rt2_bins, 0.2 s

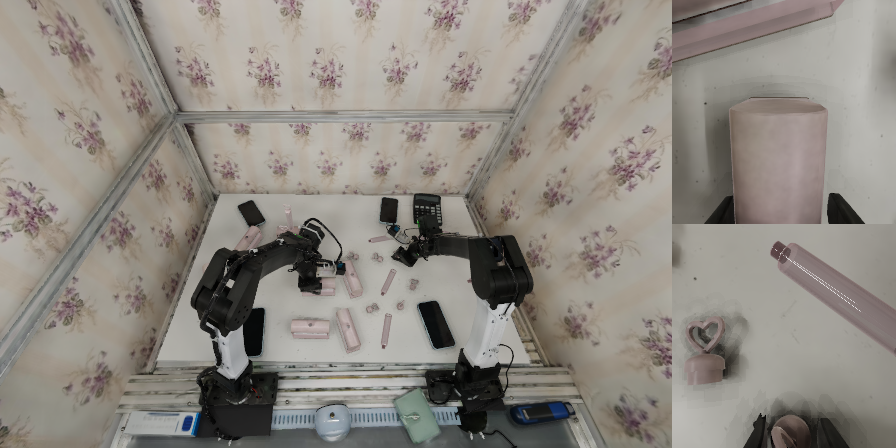R 424 -188 17, 37 44 -82, 77 -64 0, 30. L 293 100 43, -1 -26 -96, -100 -1 1, 53. Camera -133 56 875, 63 -2 -77, -2 -100 1

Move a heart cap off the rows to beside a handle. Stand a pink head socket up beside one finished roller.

0 128 128 128 128 128 128 176 128 128 128 128 128 128 111
